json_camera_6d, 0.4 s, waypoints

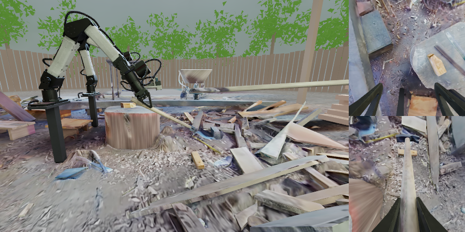R -125 -54 846, 54 83 12, 10 8 -99, 29. L -387 -297 1356, 34 91 24, 22 17 -96, 93. Camera 404, 0 -98 -22
{"right": {"position": [-0.125, -0.054, 0.846], "rotation": [0.836, -0.548, 0.034, 0.095, 0.083, -0.992], "gripper": 0.029}, "left": {"position": [-0.387, -0.297, 1.356], "rotation": [0.915, -0.376, 0.147, 0.224, 0.170, -0.960], "gripper": 0.093}}

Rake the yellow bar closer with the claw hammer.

{"right": {"position": [-0.080, -0.029, 0.850], "rotation": [0.864, -0.500, 0.050, 0.183, 0.220, -0.958], "gripper": 0.000}, "left": {"position": [-0.386, -0.298, 1.356], "rotation": [0.914, -0.378, 0.148, 0.225, 0.166, -0.960], "gripper": 0.094}}
